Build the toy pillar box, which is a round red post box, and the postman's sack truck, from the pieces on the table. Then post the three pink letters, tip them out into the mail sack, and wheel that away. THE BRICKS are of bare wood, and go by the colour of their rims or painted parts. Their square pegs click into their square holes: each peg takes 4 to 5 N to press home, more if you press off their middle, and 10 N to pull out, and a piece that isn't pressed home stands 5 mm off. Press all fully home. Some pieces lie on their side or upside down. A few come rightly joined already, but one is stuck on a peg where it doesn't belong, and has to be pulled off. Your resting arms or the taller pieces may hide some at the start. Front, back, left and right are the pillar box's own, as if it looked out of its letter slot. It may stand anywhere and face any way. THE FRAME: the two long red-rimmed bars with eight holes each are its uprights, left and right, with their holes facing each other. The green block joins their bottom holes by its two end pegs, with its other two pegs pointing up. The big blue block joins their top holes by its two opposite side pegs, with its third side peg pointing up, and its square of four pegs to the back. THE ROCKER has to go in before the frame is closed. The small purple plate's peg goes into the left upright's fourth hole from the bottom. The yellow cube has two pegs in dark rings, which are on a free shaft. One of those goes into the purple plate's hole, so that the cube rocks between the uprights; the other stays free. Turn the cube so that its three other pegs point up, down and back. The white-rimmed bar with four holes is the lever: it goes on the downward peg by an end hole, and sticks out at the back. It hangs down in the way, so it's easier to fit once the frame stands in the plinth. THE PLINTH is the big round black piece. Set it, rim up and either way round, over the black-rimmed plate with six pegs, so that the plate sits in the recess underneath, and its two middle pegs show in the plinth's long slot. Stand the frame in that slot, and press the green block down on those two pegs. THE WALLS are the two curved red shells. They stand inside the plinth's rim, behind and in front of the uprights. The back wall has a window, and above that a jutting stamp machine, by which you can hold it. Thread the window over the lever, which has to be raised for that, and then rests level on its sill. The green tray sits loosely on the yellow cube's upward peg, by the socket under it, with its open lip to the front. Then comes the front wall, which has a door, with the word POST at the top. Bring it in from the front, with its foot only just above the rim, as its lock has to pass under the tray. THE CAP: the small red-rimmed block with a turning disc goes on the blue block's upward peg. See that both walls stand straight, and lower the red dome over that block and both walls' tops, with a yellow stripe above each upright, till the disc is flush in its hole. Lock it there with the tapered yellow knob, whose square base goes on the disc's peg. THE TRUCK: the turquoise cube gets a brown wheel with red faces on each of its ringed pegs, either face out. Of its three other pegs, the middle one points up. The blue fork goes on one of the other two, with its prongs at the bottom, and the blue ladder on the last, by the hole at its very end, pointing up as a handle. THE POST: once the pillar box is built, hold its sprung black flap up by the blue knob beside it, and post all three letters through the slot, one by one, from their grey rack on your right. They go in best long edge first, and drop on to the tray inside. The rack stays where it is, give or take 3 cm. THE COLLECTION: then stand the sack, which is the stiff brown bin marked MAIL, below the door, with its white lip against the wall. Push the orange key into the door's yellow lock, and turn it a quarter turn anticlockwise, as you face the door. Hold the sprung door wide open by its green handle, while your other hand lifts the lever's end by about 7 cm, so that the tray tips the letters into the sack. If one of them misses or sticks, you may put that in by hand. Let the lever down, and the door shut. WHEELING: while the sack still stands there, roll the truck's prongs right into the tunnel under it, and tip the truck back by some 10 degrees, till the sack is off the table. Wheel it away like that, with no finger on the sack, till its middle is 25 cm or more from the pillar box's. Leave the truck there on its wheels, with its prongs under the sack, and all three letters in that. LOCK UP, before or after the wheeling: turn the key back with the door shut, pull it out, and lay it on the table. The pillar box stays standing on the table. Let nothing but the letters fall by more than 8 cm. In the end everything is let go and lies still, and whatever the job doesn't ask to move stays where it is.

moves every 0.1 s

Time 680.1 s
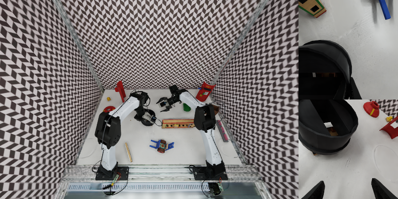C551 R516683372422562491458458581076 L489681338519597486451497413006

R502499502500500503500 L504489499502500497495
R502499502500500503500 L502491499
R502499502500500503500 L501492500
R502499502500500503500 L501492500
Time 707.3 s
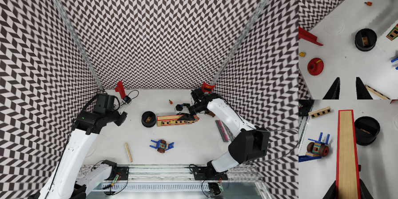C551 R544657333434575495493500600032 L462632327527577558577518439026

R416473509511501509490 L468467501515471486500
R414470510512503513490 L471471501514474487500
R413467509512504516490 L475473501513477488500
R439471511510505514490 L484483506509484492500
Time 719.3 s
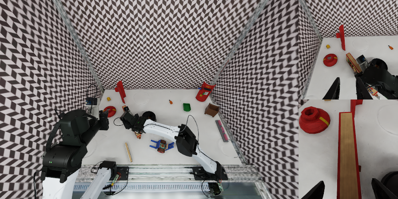C551 R460680344465572560586498552076 L443611317505546589600498496026

R503490490
R505487487
R506483484
R509476481 L502502502498502502500
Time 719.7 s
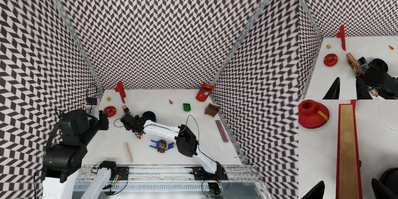C551 R461682343467574559585497552076 L442611317504546589600498496026

R509468481501501503500 L504503503496503504500
R512462482501501504500 L507504504493505508500
R515460484501502503500 L508504505491507511500
R524463497501504502500 L509504504489509516500
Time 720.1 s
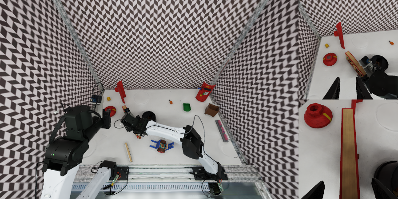C551 R464675338465574558585498553076 L445612319506552585599504491026

R531465508501505502500 L509505503488510519500
R540467519501506501500 L512507502486513524500
R546467527501506501500 L511508501485514527500
R553463532501506501500 L511509500485515530508
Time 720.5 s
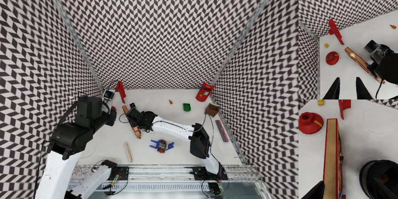C551 R473668342468574560587498549076 L450613322506562579595520477026

R557461531500505501500 L510509498486516531508
R558461526500504501500 L510509497486517532508
R558462522500504501500 L509507496487517533500
R553468514 L509504495489517533507
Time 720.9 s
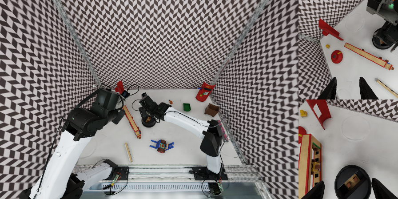C551 R494657356473573563592499540076 L458616325500573568577543454038

R548473510500502501500 L509505495489518533505
R541478504 L509507495490518533507
R536480502500501501500 L509508496491518534505
R531482500 L510517498491519534507
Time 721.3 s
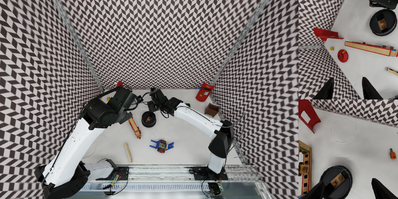C551 R507651361476573563593499537076 L465618325490578562551558436046

R529482500500500501500 L510524501491519534505
R525484498500500501500 L510534503492519534508
R523485497 L511542503491519534506
R521487496500500500500 L513545503492520534506
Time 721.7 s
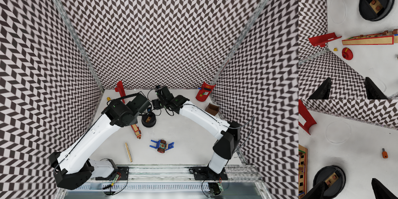C551 R514648362476573564594500535076 L470628325480579558521562424054

R518488495 L515542503494520532500
R513490494 L509527503497514523500
R508492493 L502511503499508513500
R505493493 L497499503501503507500
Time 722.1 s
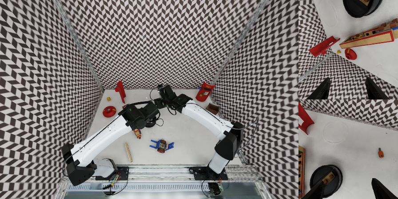C551 R517647363477574563594499535076 L474639326471576558493559420057

R504493493 L496498501500501505500
R504493494 L495499499499501505500
R503493495 L495499499499500504500
R502494496 L495499499499500504500
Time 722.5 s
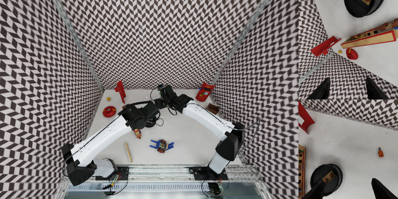C551 R518647362477574563593499535076 L474638327471575559492560420057

R502495496 L495500499499500504500
R502495496 L495500498499500504500
R502495496 L495500498499500504500
R502495496 L495500498499500504500
R502495497 L495500498499500504500
